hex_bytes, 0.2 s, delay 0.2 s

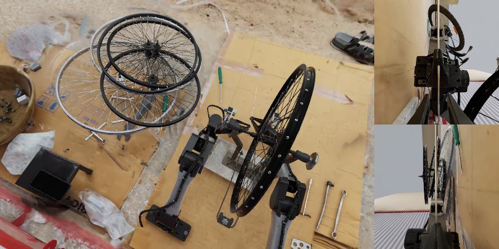R 328 946 458, -69 1 72, -1 100 -2, 1. L 296 944 410, 100 1 4, 1 -100 3, 26. Camera 1040, 0 91 41, 100 0 0

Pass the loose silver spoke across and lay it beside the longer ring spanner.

8117F77DA7FD8067F9FFF8108047DE80080180EB68
